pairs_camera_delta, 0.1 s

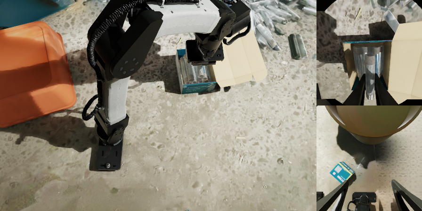R 124 437 286, 44 38 81, -2 91 -42, 94. L 128 -136 791, -3 22 97, 100 -6 5, 20. Camera 750, 0 -42 -91

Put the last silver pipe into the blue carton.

R: position x=+0 y=+0 z=+0 rotation rx=+0.1 ry=+0.0 rz=+0.0 | L: position x=-3 y=-5 z=+4 rotation rx=+0.6 ry=-0.5 rz=-1.5 grip=-12
